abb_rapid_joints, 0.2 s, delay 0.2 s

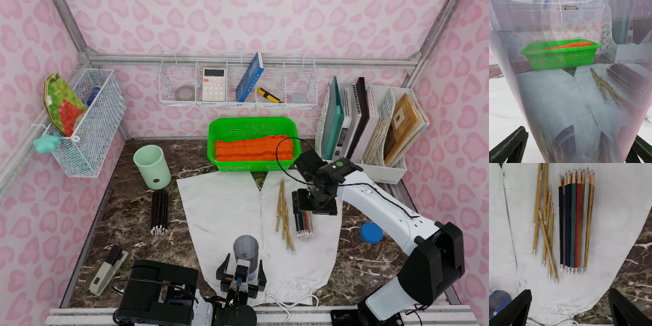R joints 30 90 81 -70 4 31, 281 -156 154, 18 3 -98, -2 -100 -3, 79. L joints -94 103 18 65 -83 -17, 150 44 96, 98 -19 -6, -20 -98 -5, 92. Camera -128 40 876, 64 0 -77, 0 -100 -1
T_ROB_R: MoveAbsJ [29.8,90.1,81.1,-70.2,4.1,31.2], vmax, fine, tool0;
T_ROB_R: g_MoveTo 78.6;
T_ROB_L: MoveAbsJ [-94.5,102.8,17.6,65.0,-82.6,-17.5], vmax, fine, tool0;
T_ROB_L: g_MoveTo 92.3;

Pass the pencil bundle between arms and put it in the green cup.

T_ROB_R: MoveAbsJ [29.9,90.3,81.2,-71.4,5.4,31.8], vmax, fine, tool0;
T_ROB_R: g_MoveTo 78.4;
T_ROB_L: MoveAbsJ [-100.8,87.8,32.2,6.7,-81.9,-59.5], vmax, fine, tool0;
T_ROB_L: g_MoveTo 93.0;
